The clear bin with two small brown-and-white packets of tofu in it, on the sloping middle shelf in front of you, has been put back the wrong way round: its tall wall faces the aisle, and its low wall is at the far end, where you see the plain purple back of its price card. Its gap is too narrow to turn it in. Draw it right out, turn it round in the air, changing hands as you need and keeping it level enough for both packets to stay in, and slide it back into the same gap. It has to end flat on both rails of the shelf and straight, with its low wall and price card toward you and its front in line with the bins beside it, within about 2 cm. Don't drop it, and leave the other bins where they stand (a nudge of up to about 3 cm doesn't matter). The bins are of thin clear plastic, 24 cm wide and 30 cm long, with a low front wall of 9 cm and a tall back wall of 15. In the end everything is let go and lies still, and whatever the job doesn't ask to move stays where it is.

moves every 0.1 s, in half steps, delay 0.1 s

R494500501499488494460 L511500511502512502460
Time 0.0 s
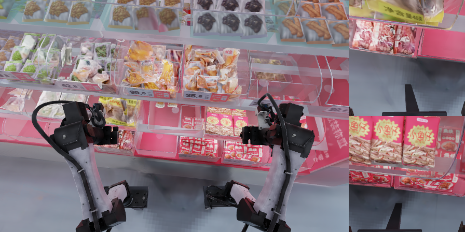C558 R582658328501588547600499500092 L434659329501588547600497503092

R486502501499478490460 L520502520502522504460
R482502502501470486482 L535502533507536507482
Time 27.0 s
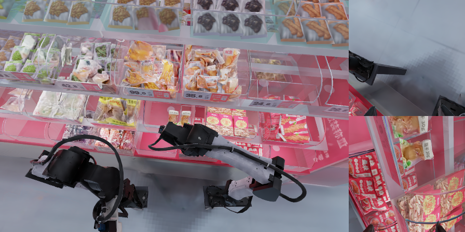C558 R520667335507575566531435570051 L472656260555572458417541461051

R522552460479514494500
R520554460477512494500
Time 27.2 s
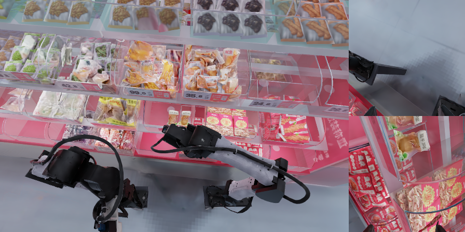C558 R522667334510574566533435568051 L472656260555572458417541461051

R516552460477510494500
R510552461477508494500
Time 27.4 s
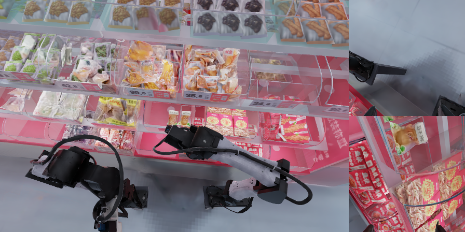C558 R525667333512573567536434566051 L472656260555572458417541461051

R506554461475508492500
R505554463475506492500
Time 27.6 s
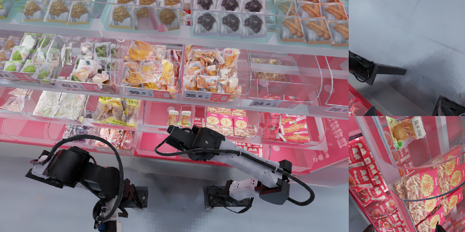C558 R526667333513573567537433565051 L472656260555572458417541461051

R505554463475506492500
R507554463475506492500
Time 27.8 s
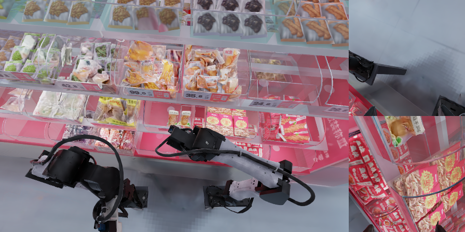C558 R528667332515573567538433564051 L472656260555572458417541461051

R503552464475504492500
R497552466473502492500
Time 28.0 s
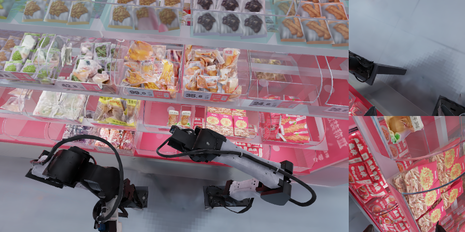C558 R529667332516572567540433562051 L472656260555572458417541461051

R491552469473500492500
R491554469473498492500
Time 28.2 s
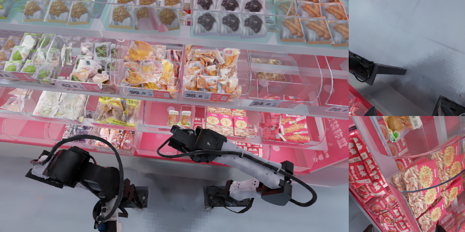C558 R529667332516572567540433562051 L472656260555572458417541461051

R491554469473498492500
R489552469473498492500
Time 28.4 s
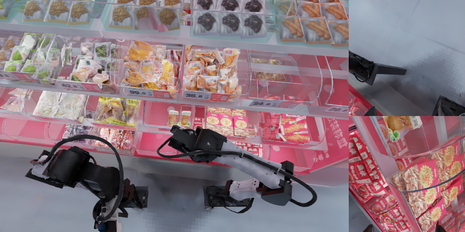C558 R530668331517573567539433563051 L472656260555572458417541461051

R487546471473498494500
R484540475478498498500
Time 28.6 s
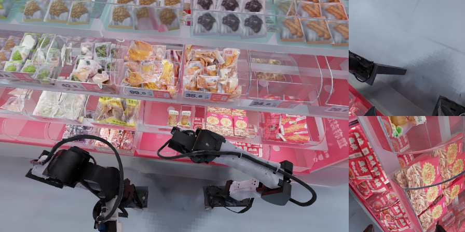C558 R530670330519574565538434565051 L472656260555572458417541461051

R486532481482498500500
R493520485486500501500
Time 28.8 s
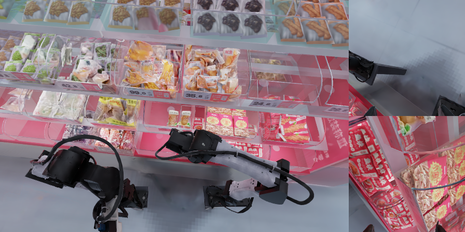C558 R529672329519576562537436567051 L472656260555572458417541461051

R495512490490500501500
R495506494
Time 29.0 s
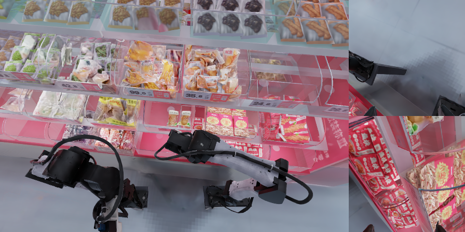C558 R528673328518578560538439569051 L472656260555572458417541461051

hold
hold
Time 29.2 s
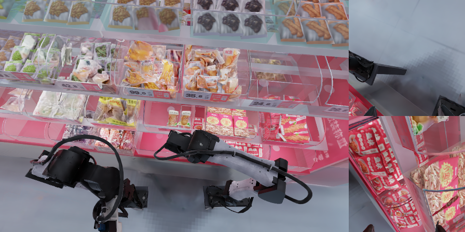C558 R528674328518579558538440570051 L472656260555572458417541461051

hold
R500496502
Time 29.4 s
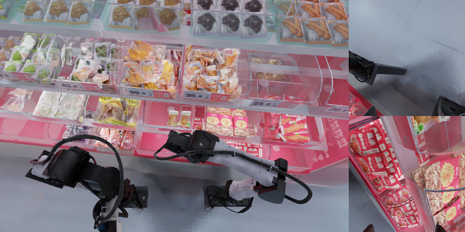C558 R528674328518579558538440570051 L472656260555572458417541461051

R500496502
R500496502
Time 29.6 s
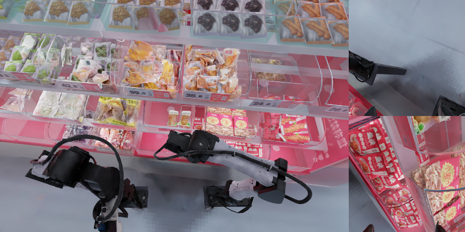C558 R528674328518579558538440570051 L472656260555572458417541461051

R500496502
R500496502
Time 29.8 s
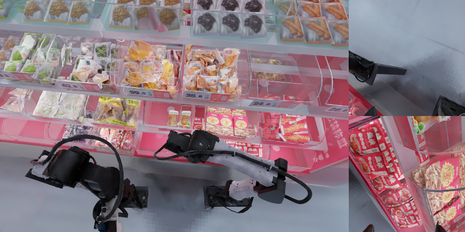C558 R528674328518579558538440570051 L472656260555572458417541461051

R500496502
R500496502
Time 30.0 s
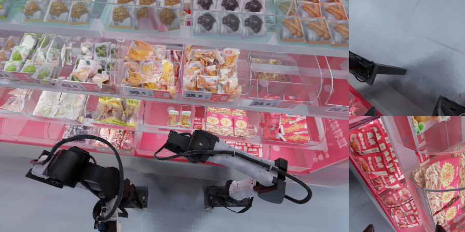C558 R528674328518579558538440570051 L472656260555572458417541461051

R500496502
R500496502
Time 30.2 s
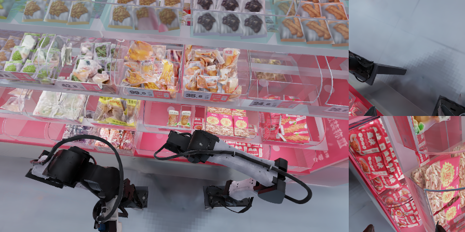C558 R528674328518579558538440570051 L472656260555572458417541461051

R500496502
R500496502
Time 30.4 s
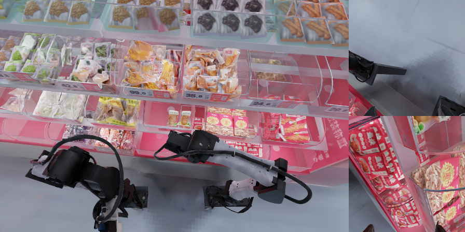C558 R528674328518579558538440570051 L472656260555572458417541461051

R500496502
R500496502
R500496502
done
